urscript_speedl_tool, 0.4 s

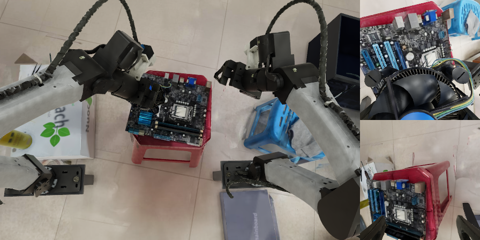R 209 640 277, -32 89 33, 90 39 -17, 89. L -23 641 223, 53 85 5, 79 -47 -39, 88. Camera 1219, 10 97 24, 100 -10 0

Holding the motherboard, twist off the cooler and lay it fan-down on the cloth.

speedl(in_tool([-0.042, -0.122, -0.016, 0.46, 0.50, -0.62]), a=5) # right
rq_move(0) # right
speedl(in_tool([0.018, -0.035, -0.090, -0.64, 0.01, -0.33]), a=5) # left
rq_move(58) # left
